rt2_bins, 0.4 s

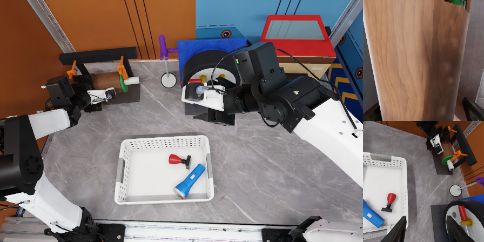R 295 -19 279, 29 74 -61, 93 -6 36, 55. L 505 378 105, 87 -7 -49, -49 -7 -87, 98. Camera -5 -11 720, 50 7 -86, 3 -100 -6

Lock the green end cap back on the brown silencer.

0 128 128 128 128 128 128 113 96 130 144 128 127 128 0
